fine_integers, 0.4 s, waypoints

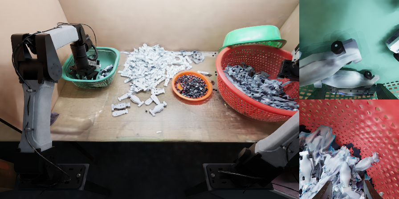R 370 -610 107, 37 -30 -88, -43 -89 13, 46. L 424 307 18, -26 5 -96, -31 -95 3, 72. Camera -84 -11 549, 60 0 -80, 0 -100 0
37004,-61000,10705,27781,-5908,6483,4555,42406,30705,1762,-30610,4934,4215,7197

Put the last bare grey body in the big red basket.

37004,-61000,10705,27781,-5908,6483,4610,42218,30610,1273,-30644,5013,4465,5204
